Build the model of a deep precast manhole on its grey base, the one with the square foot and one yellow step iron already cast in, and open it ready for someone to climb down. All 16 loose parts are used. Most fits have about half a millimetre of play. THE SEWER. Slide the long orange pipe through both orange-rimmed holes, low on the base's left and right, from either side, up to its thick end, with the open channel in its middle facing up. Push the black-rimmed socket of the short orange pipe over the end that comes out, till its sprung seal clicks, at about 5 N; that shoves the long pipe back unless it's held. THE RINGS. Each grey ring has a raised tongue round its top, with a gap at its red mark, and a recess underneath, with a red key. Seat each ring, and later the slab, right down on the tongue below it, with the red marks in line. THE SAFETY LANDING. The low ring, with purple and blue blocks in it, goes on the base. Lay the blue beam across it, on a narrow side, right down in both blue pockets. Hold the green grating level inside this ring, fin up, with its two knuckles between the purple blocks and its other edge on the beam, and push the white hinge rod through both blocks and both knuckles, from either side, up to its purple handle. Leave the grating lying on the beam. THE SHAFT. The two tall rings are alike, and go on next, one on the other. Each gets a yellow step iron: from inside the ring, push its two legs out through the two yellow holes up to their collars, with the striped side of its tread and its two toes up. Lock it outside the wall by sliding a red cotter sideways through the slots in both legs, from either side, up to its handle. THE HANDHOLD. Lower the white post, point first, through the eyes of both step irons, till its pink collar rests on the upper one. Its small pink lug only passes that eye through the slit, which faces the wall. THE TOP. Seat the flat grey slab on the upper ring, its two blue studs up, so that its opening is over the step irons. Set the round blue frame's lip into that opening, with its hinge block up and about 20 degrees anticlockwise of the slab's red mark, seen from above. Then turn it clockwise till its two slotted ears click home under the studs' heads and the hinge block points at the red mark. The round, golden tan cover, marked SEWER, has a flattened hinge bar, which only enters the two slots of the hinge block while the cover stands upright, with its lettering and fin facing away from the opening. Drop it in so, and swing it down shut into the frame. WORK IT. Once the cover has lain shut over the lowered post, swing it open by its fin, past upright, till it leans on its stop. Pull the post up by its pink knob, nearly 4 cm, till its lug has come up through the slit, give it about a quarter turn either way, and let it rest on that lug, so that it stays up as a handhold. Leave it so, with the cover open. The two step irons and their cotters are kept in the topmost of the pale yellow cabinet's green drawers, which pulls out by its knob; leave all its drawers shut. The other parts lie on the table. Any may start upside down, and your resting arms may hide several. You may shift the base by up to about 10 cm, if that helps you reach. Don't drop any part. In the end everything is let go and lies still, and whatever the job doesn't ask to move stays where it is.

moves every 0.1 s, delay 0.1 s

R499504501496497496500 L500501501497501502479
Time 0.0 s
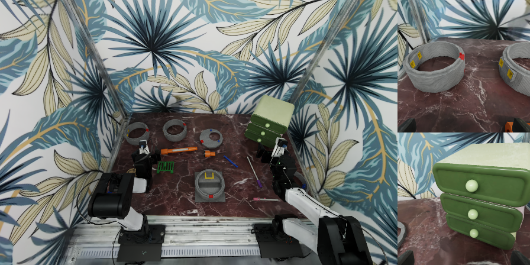C552 R597673369504517598599509494089 L437695374479530593598503521089

R499509503492494493500 L501502501495503505479
R498516503483488487500 L503501502488508510489
R497519503477482482500 L506497504484512515500
R494522494471473480500 L509493504481517518500
R490529483467466480500 L509498499476520520500
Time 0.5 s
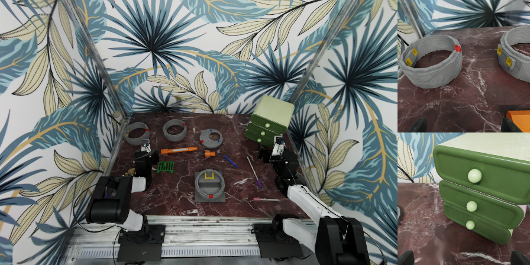C552 R599676370498531595600497503089 L438696375482539590598514513069

R485529469466462486500 L511508500470524522500
R480525460467460491500 L512513503466528523500
R474513450472459499500 L514516510464533522500
R471502444476459505500 L514522513462536521500
R467487440482462512500 L515529511460541518500
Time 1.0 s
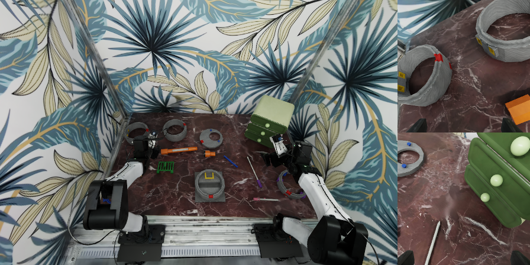C552 R599679363473562574590488542089 L442692382494562578590538477069

R464475439486464518500 L517531507459545516500
R461461440491468523500 L517527500462547511500
R461450443495471527500 L518523493464547506500
R464453452498478526500 L518521482466547501500
R468459462500484523500 L519519477467546497500
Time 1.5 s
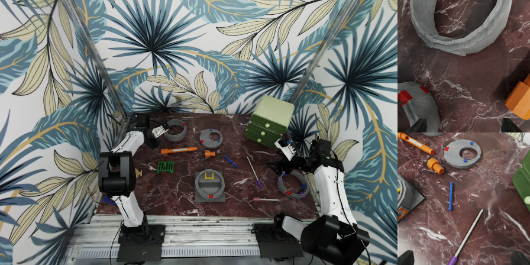C552 R593666346442562553570505571089 L446698393511588545556532424069

R474473472499490518500 L519519472472540493500
R481481481499493514500 L519520470475534491500
R487486488499496510500 L517519470480525491500
R491488492499497508500 L516515476486517492500
R492490494499498507500 L512509481490510494500
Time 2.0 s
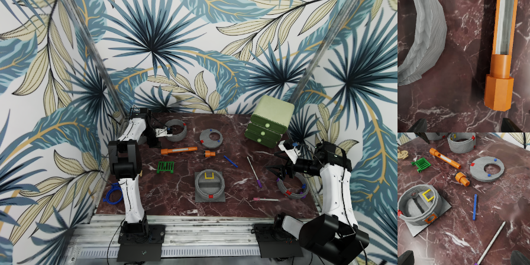C552 R588660339430554547561513578089 L450704391526596514519509402069

R493490495499498506500 L510505486493506495500
R493491495499499506500 L508503490495504495500
R494493496499499505500 L507503492495502495500
R496496497499500504500 L507503493495502495500
R498498498 L507503493495501496500
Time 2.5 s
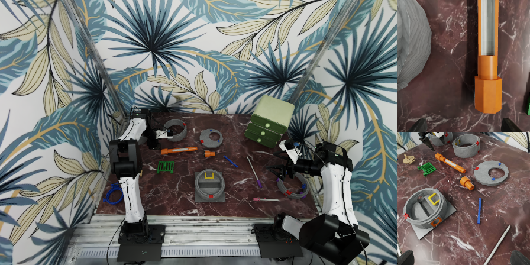C552 R586658338427550545560516579089 L451705389528596509513505401069

L505503494496501497500
L503502495497501498500
L502500498
hold
hold
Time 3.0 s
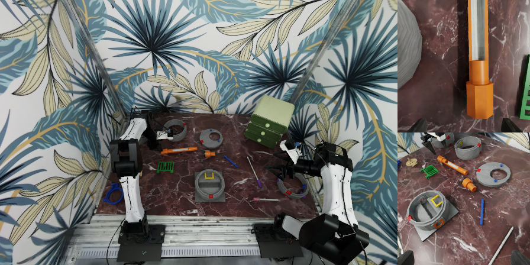C552 R586657338426549545559518579089 L453706387531595505512501401069

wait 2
L502506496500499500500
L505512491499499500500
L506518487498498500500
L507516487
L506506494
